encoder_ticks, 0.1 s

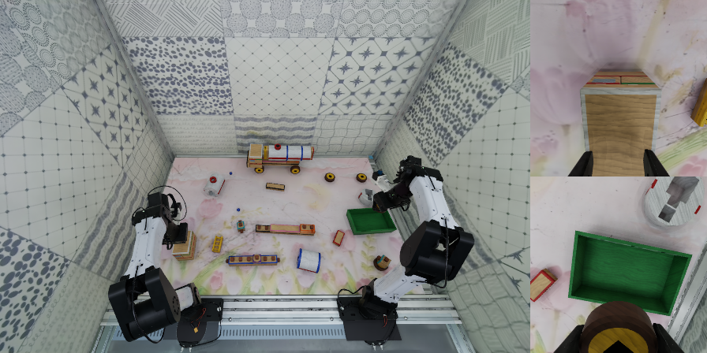R joints -21 96 87 -73 -6 -36, 325 -405 165, 18 5 -98, 27 -96 0, 51. L joints 20 71 53 -62 1 15, 218 380 109, 15 2 -99, 7 -100 -1, 40. Camera -112 59 894, 63 -1 -78, -1 -100 0
1811,3137,3039,1223,1974,1640,51,2278,2859,2656,1338,2055,2223,40

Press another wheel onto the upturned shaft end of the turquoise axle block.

1776,3055,2959,1221,1979,1639,10,2278,2859,2656,1338,2055,2223,40
